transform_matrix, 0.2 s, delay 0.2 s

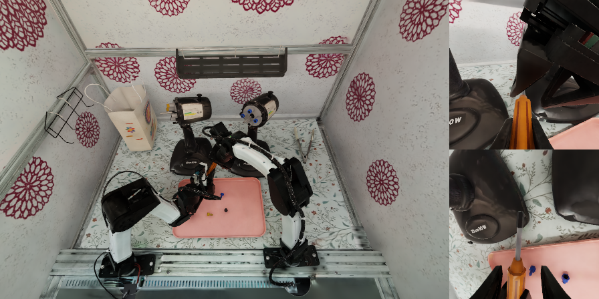R 368 -46 123, 29 31 -91, -36 -84 -40, 40. L 332 -16 110, 90 -42 -9, -42 -91 5, 19. Camera -159 -76 894, 61 0 -79, -5 -100 -3
right matrix: 0.886 -0.361 0.290 0.368 -0.443 -0.843 0.306 -0.046 0.134 -0.399 -0.907 0.123; gripper: 0.040
left matrix: 0.106 -0.421 0.901 0.332 0.008 -0.906 -0.424 -0.016 0.994 0.053 -0.093 0.110; gripper: 0.019

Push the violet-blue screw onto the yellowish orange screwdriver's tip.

right matrix: 0.921 -0.300 0.247 0.349 -0.361 -0.897 0.256 -0.046 0.144 -0.325 -0.935 0.140
left matrix: 0.195 -0.598 0.777 0.292 -0.124 -0.801 -0.585 0.044 0.973 0.018 -0.231 0.110; gripper: 0.000
